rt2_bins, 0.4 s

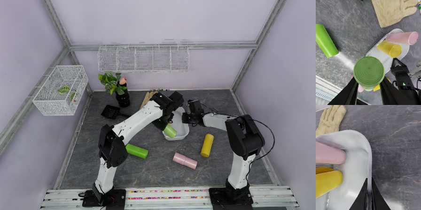R 445 -135 48, 56 25 -79, 9 -97 -24, 5. L 313 22 189, 27 3 -96, 77 -61 19, 41. Camera -124 51 872, 64 -1 -77, -1 -100 0

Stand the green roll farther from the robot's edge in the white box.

0 110 144 128 128 128 121 255 124 123 130 165 93 94 255
